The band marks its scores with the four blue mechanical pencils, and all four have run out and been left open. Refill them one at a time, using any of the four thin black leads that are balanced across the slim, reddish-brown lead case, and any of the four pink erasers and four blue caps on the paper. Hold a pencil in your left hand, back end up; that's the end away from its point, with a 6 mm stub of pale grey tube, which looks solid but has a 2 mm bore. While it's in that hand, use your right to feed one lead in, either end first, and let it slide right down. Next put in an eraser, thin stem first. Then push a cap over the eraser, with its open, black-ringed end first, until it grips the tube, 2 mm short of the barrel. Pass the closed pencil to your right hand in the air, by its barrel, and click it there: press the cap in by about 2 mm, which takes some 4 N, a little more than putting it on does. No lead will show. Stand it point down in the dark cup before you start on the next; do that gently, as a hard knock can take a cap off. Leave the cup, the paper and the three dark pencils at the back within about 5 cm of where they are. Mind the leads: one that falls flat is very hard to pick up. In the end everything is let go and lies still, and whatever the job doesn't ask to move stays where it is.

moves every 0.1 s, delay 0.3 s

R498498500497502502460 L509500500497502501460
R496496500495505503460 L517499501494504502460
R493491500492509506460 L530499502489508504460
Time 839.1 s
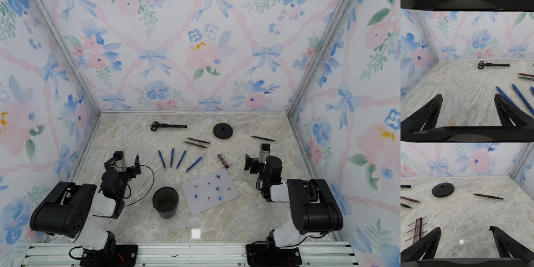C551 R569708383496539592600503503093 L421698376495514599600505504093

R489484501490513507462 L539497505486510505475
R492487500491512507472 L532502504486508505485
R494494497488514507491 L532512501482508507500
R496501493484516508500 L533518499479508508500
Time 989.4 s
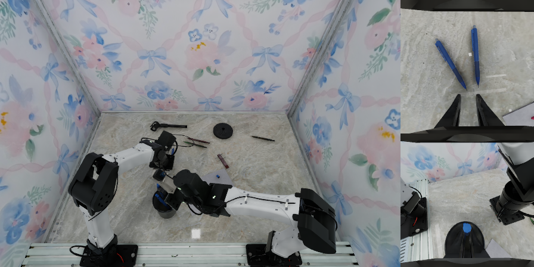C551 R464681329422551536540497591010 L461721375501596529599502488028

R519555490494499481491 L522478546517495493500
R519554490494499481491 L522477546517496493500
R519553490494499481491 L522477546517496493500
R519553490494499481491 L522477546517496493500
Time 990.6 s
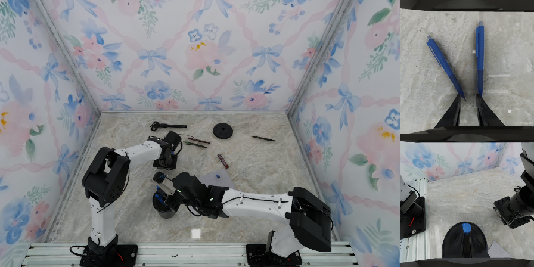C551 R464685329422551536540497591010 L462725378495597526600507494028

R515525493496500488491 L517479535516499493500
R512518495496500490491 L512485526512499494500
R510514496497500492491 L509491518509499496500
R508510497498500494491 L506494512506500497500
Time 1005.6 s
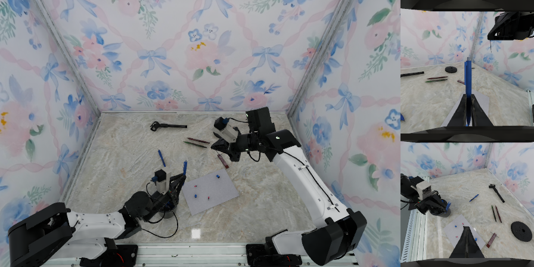C551 R510649353419551528534503594000 L488677341569494572570480432009

R481461496503514519500 L499472494508502491492
R480456497505515521500 L499475494507502492492
R479455501506517522500 L500477494506502493492
R483462500505514519500 L500480495505502494492
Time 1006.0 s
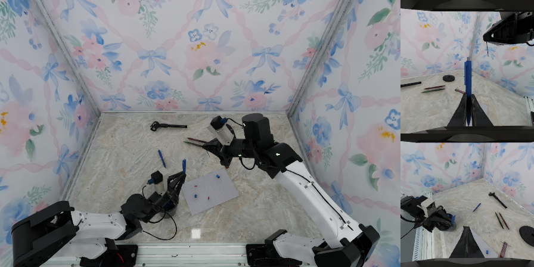C551 R502643348416541535542511590000 L487671340568485571569481430009

R485463504505514519500 L500483496504502495492
R488464508506514519500 L500486497503501496492
R491467506506512516500 L500490498502500497492
R490470505506510516500 L500494500
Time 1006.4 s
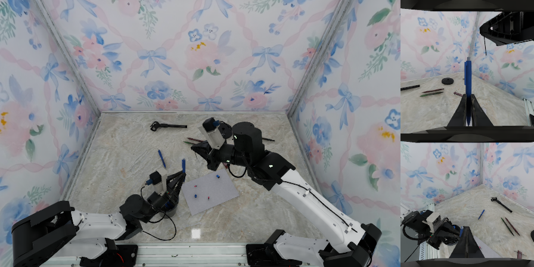C551 R494639347416531545551517584000 L488668339569479570567481428009

R491472508506510515500 L500497501
R493476507505508513500 L500498502
R494480505505506511500 L500498502
R497480503505505510500 L500499502
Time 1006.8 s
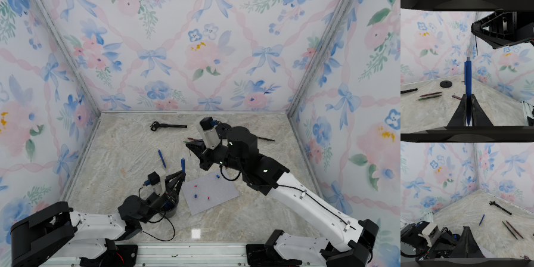C551 R490637347417525550555519581000 L488666338569477569566481427009

R497482500506504510500
R497482499505503509500 L500502502
R498482499505502509500 L500502501
R498481499505502509500 L500502501
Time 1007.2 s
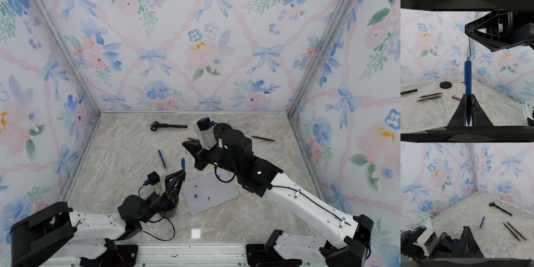C551 R488638348419523553557521579000 L488665338569476569566481427009

R499481498506502508500 L500502501
R499482498505502508500
R500480499505502508500
R501478500505502508500
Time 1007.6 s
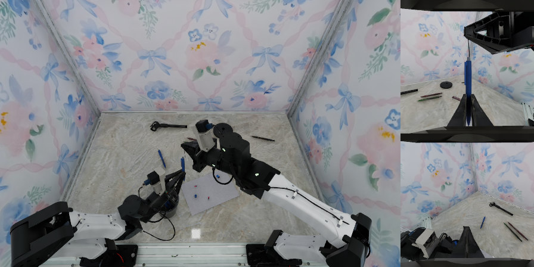C551 R487639347419523553558521579000 L487665339568476569567480428009

R500478499505502508500
R500478499505502508500
R501478499505501508500
R501479499505501508500
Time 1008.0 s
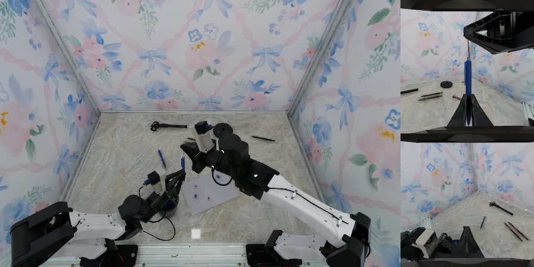C551 R486640347419523554558521579000 L488666339568477569567480428009

R502482499504501507500
R501484498504500506500
R502489498503500504500
R501496499
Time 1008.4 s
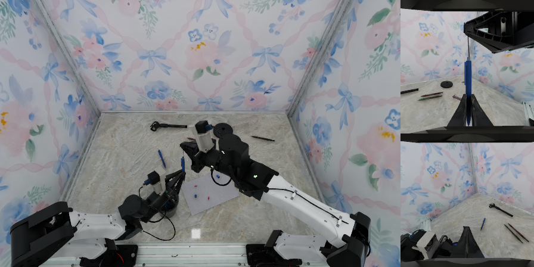C551 R486637347419519555558521578000 L487665339568477570567480428009

hold
R500505501
R500505501
R500504501
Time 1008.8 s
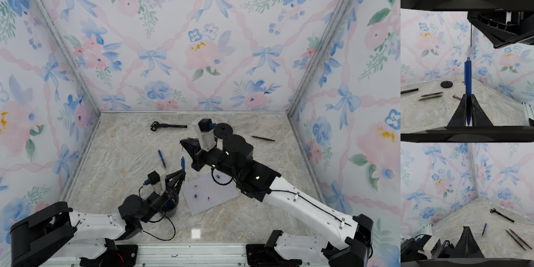C551 R486633347418513556557521579000 L487666339568477570567480428009

R500504501
R500504501
R500503501
R500503501
R500503500
R500503501
R500502501
hold
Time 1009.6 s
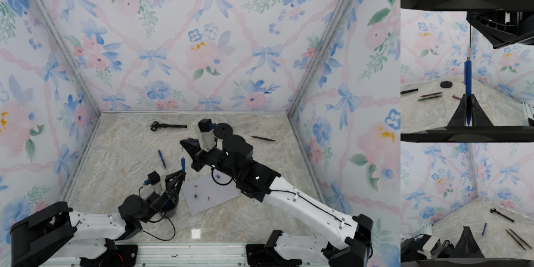C551 R486634347418514556557521579000 L488665339568477569567481428009

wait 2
R499501501
R499502501
R499503501499500499500
R499503501
R500504501
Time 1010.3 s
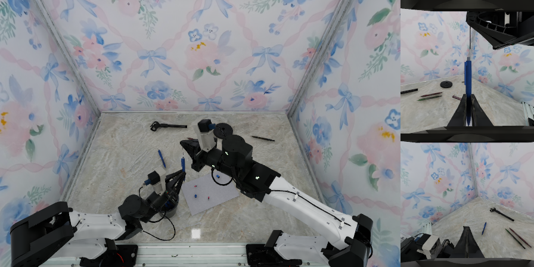C551 R486634347418514556558521579000 L488665339568477569567481428009

R500503500
R500502500
hold
hold
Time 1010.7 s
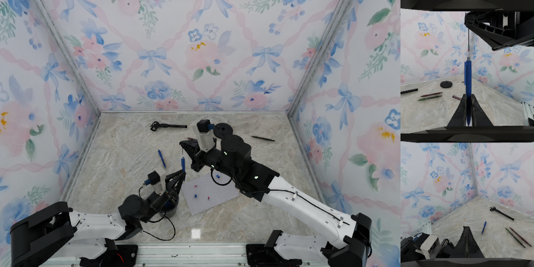C551 R486635347418515556558521579000 L488665339568477569567481428009

hold
R500501500500500500508
R500503500
R500503500499500499500
R500503500
R500501500
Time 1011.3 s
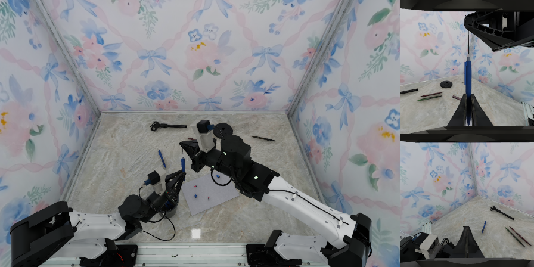C551 R486636347418516556558521579000 L488665339568477569567481428009

R500503500
R500505500
R500506500499500499500
R500502500
hold
